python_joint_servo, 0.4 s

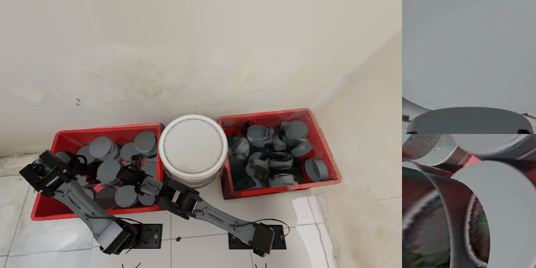R joints 67 177 127 2 4 60, 265 361 186, 33 58 -74, 20 -81 -54, 9. L joints 52 169 112 -56 17 -34, 267 493 165, -1 -47 -88, 100 -1 -1, 68. Camera 75 -7 1124, 43 -1 -90, 1 -100 2
right.servo_j([1.168, 3.089, 2.210, 0.036, 0.076, 1.040])
right.gripper.move(0.009)
left.servo_j([0.903, 2.948, 1.957, -0.980, 0.288, -0.600])
left.gripper.move(0.068)

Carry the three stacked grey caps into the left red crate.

right.servo_j([1.185, 3.104, 2.264, 0.069, 0.047, 1.043])
right.gripper.move(0.011)
left.servo_j([0.889, 2.984, 1.942, -1.019, 0.342, -0.578])
